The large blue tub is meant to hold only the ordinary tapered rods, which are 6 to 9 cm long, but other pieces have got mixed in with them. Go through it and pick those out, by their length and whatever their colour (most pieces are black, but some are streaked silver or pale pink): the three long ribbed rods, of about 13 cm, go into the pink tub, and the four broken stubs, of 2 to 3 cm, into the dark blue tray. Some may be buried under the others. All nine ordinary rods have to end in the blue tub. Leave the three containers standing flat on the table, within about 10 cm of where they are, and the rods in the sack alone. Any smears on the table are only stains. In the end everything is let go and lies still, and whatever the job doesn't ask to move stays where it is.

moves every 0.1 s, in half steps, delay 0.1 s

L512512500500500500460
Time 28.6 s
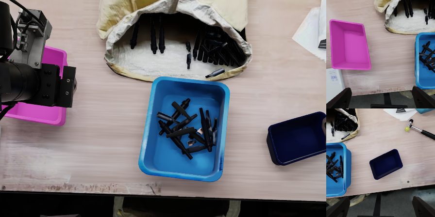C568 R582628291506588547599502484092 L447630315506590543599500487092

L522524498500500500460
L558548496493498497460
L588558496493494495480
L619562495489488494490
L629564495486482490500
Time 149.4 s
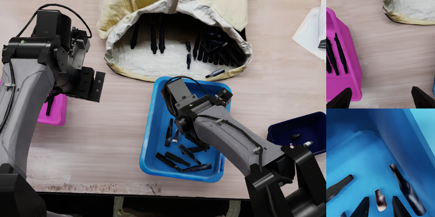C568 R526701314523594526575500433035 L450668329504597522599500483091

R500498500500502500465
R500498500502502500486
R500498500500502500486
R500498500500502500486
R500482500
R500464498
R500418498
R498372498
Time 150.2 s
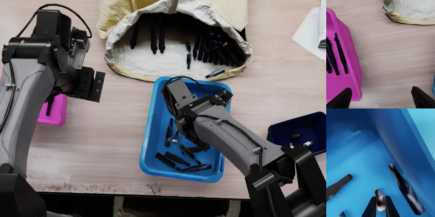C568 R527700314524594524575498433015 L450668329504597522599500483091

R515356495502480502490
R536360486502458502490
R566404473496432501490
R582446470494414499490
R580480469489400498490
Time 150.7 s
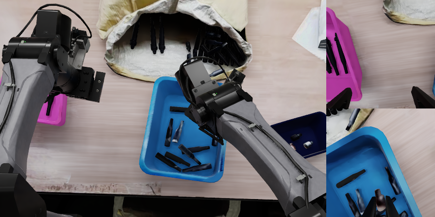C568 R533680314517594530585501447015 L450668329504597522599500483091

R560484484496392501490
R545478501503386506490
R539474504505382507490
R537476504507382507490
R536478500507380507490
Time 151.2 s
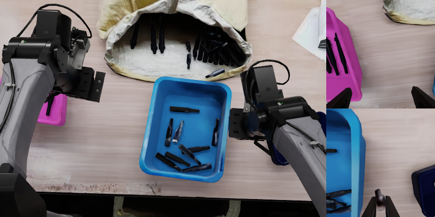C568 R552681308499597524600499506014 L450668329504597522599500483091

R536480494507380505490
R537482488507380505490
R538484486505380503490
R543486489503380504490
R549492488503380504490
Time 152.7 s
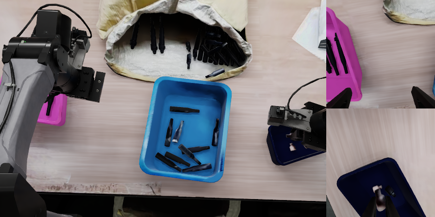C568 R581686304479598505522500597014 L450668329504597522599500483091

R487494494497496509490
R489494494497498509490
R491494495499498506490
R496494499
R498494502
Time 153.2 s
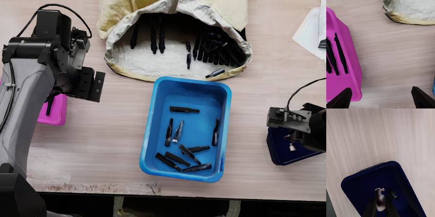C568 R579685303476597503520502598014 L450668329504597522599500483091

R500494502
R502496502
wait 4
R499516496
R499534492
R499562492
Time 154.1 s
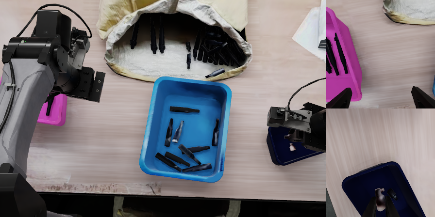C568 R579686302475597503520502598014 L450668329504597522599500483091

R499582496
R503574506
R506564511
R506542513506500497490
R506528511
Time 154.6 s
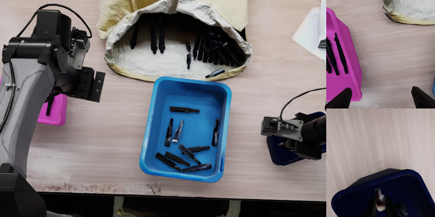C568 R579696301475597502520503598014 L450668329504597522599500483091

R503520508504500497515
R503520504502500500515
R502520500500500500513
R500516500
R500510500
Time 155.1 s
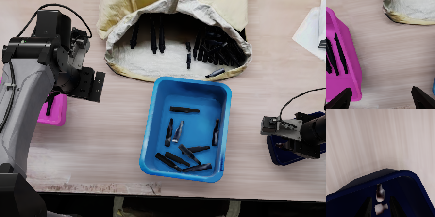C568 R579698302475597504520501598028 L450668329504598522599500483091

hold
R500484500
R498468498
R500424498
R500378498
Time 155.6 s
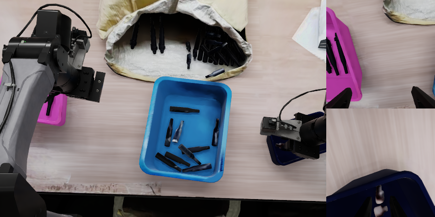C568 R579698302475597503520502598028 L450668329504598522599500483091

R500354498
R494348489
R488380476496500501540
R487412470492500503540
R485442468492500503540
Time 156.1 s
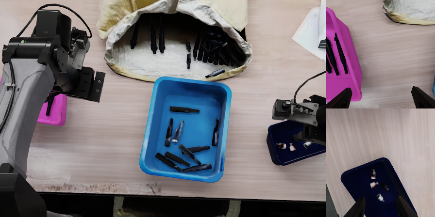C568 R581678305476597506520499598066 L450668329504598522599500483091

R488456476496500501526
R491462483498500500516
R494462489
R494462491
R495464493
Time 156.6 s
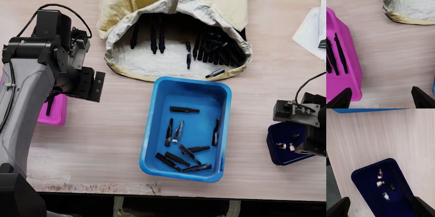C568 R580676303475597502520503598091 L450668329504598522599500483091

R495468493
R495478495
R497490496
hold
hold
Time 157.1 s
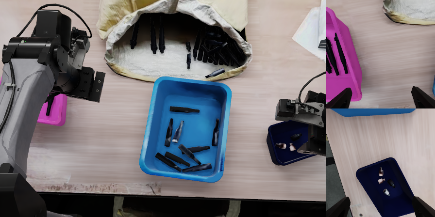C568 R579672302475597504520501598091 L450668329504598522599500483091

hold
hold
hold
hold
hold
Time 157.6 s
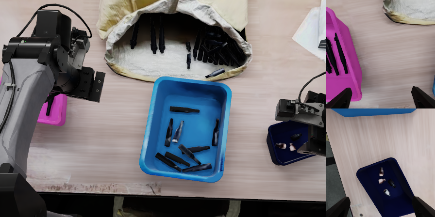C568 R579672302475597503520502598091 L450668329504598522599500483091

hold
hold
hold
hold
hold
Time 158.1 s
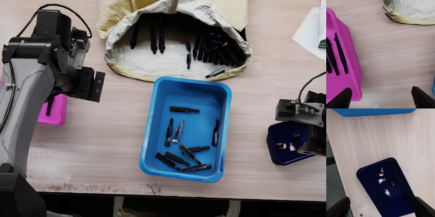C568 R579672302475597503520502598091 L450668329504598522599500483091

hold
hold
hold
hold
hold
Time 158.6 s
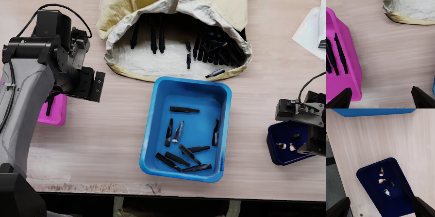C568 R579672302475597503520502598091 L450668329504598522599500483091

done
